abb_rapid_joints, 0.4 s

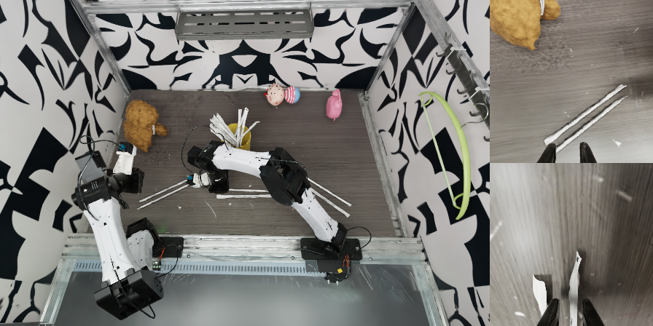R joints 61 133 109 -69 1 -28, 215 77 22, 0 -4 -100, 100 -1 0, 19. L joints 26 40 46 -61 22 29, 189 333 180, 63 -8 -77, -13 -99 0, 20. Camera -192 -35 917, 50 3 -86, 1 -100 -2
T_ROB_R: MoveAbsJ [61.2,132.6,108.7,-68.8,1.3,-28.1], vmax, fine, tool0;
T_ROB_R: g_MoveTo 19.3;
T_ROB_L: MoveAbsJ [26.5,39.7,46.5,-61.2,21.9,29.3], vmax, fine, tool0;
T_ROB_L: g_MoveTo 20.4;

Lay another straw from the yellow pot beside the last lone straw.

T_ROB_R: MoveAbsJ [58.8,118.0,98.2,-67.1,2.3,-18.8], vmax, fine, tool0;
T_ROB_R: g_MoveTo 20.5;
T_ROB_L: g_MoveTo 20.6;
